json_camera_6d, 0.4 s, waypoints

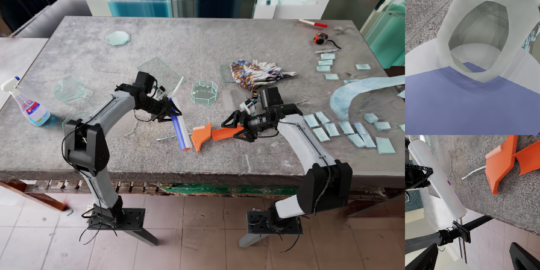R 106 -17 818, -77 21 61, 62 49 61, 82. L -112 -81 905, 71 28 65, 70 -40 -59, 43. Camera 894, 0 -54 -84
{"right": {"position": [0.106, -0.017, 0.818], "rotation": [0.172, -0.846, 0.504, 0.620, 0.490, 0.612], "gripper": 0.082}, "left": {"position": [-0.112, -0.081, 0.905], "rotation": [-0.095, -0.872, 0.481, 0.698, -0.403, -0.592], "gripper": 0.043}}

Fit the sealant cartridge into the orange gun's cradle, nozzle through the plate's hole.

{"right": {"position": [0.068, -0.019, 0.823], "rotation": [0.123, -0.806, 0.579, 0.435, 0.568, 0.698], "gripper": 0.080}, "left": {"position": [-0.042, -0.051, 0.887], "rotation": [0.115, -0.714, 0.691, 0.501, -0.558, -0.661], "gripper": 0.028}}
